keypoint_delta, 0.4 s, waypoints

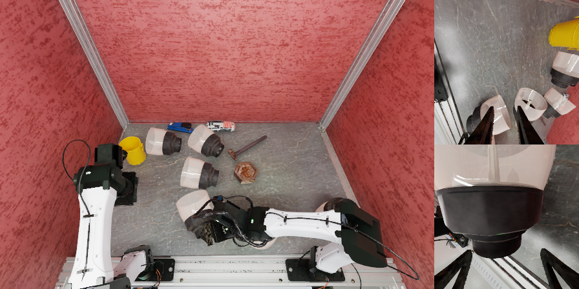R -4 804 227, -53 84 10, 80 46 38, 95. L -281 658 313, -5 95 30, -6 -30 95, 31. Camera 882, 1 78 62, 100 -1 0

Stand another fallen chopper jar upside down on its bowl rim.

R475522504496491504483494503 L500500500500501496500499504
